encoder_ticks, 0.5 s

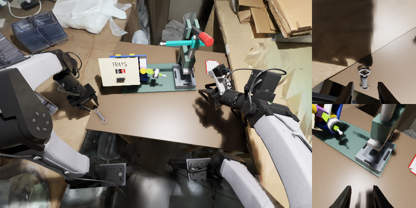R joints -18 60 36 -25 -40 -38, 290 -206 143, 68 46 -57, 57 -82 0, 36. L joints 12 108 75 -70 7 -26, 283 276 44, -19 -16 -97, 63 -78 0, 38. Camera 32 10 599, 41 -4 -91, -6 -100 1
1843,2726,2454,1766,1595,1620,36,2189,3276,2904,1257,2132,1755,38

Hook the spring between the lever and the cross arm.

1843,2726,2454,1766,1595,1620,36,2189,3282,2865,1318,2135,1749,39
